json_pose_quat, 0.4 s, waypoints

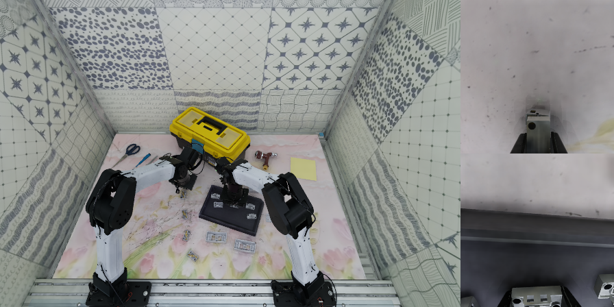R 320 -81 23, -2 0 -100, -22 -98 0, 35. L 419 138 30, 33 8 -94, -30 -94 -18, 20. Camera -109 -63 886, 63 0 -77, 0 -100 0
{"right": {"position": [0.320, -0.081, 0.023], "rotation": [0.001, 0.994, -0.110, -0.009], "gripper": 0.035}, "left": {"position": [0.419, 0.138, 0.030], "rotation": [0.067, -0.971, 0.163, -0.160], "gripper": 0.020}}

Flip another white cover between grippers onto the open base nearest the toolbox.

{"right": {"rotation": [0.000, 0.994, -0.110, -0.008], "gripper": 0.028}, "left": {"position": [0.419, 0.141, 0.021], "rotation": [-0.030, -0.970, 0.148, -0.188], "gripper": 0.008}}
